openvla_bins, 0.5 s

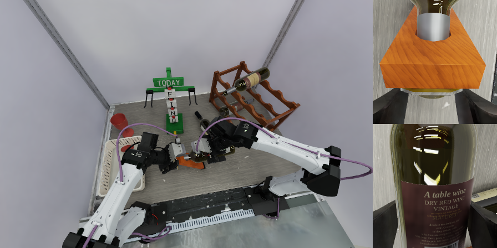R 115 134 685, -48 48 74, -26 -88 40, 74. L -56 180 677, 71 20 67, 26 81 -52, 52. Camera 824, -1 -54 -84

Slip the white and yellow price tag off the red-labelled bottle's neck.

128 128 128 128 128 128 169 111 132 123 126 128 128 136
